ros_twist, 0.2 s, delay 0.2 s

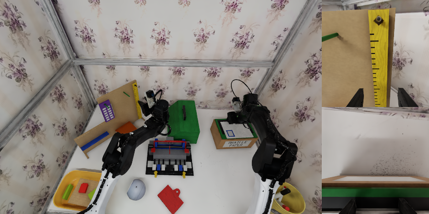R 555 -382 127, 51 5 -86, 9 -100 0, 50. L 590 156 233, 70 71 0, 71 -70 -1, 44. Camera -55 17 851, 69 4 -72, 5 -100 -1

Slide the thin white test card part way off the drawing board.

right_twist: {linear: {x: -0.031, y: -0.002, z: -0.003}, angular: {x: 0.00, y: 0.00, z: 0.02}}
right_gripper: {position: 0.050}
left_twist: {linear: {x: 0.000, y: 0.000, z: 0.000}, angular: {x: 0.00, y: 0.00, z: 0.00}}
left_gripper: {position: 0.044}
